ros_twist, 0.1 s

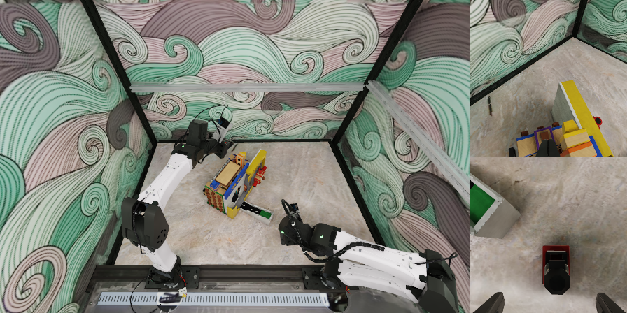R 158 -167 74, 49 8 -87, 11 -99 -3, 75. L 448 78 299, 57 -69 -44, -74 -66 9, 0. Camera -116 52 876, 65 1 -76, 0 -100 -1

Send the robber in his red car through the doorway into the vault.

right_twist: {linear: {x: 0.000, y: 0.000, z: 0.000}, angular: {x: 0.00, y: 0.00, z: 0.00}}
right_gripper: {position: 0.075}
left_twist: {linear: {x: 0.000, y: 0.000, z: 0.000}, angular: {x: 0.00, y: 0.00, z: 0.00}}
left_gripper: {position: 0.000}
